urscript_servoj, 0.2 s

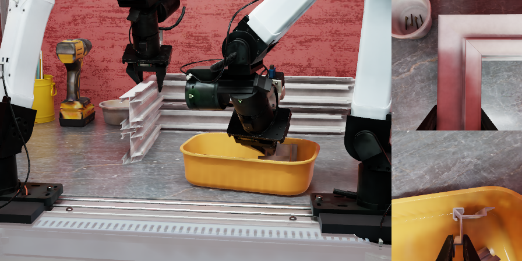R joints 74 86 40 -47 44 95, 171 -140 61, 65 -24 -72, -34 -94 0, 9. L joints -27 111 91 -47 -13 -24, 424 125 131, 45 2 -89, -2 -100 -3, 37. Camera -870 -114 351, 96 10 -24, 10 -99 0
servoj([1.2964, 1.5058, 0.7063, -0.8200, 0.7596, 1.6649]) # right
rq_move(228) # right
servoj([-0.4754, 1.9349, 1.5941, -0.8153, -0.2204, -0.4126]) # left
rq_move(152) # left

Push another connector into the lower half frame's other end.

servoj([1.2989, 1.4886, 0.7292, -0.8592, 0.7597, 1.6649]) # right
rq_move(255) # right
servoj([-0.4740, 1.9536, 1.6111, -0.8116, -0.2216, -0.4130]) # left
rq_move(255) # left
